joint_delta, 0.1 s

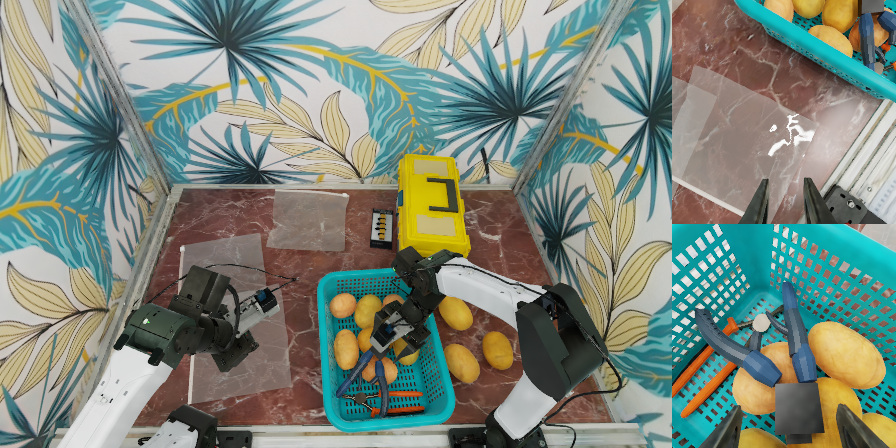R joints 29 97 63 -61 -39 -104, 181 -79 89, -39 50 -77, 76 65 4, 65. L joints -20 50 56 -72 15 30, 158 200 190, 26 -38 -89, -81 -59 1, 23. Camera -120 49 895, 63 -2 -78, -2 -100 2

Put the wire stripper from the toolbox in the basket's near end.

R470418555425489596501 L500500500500500500501
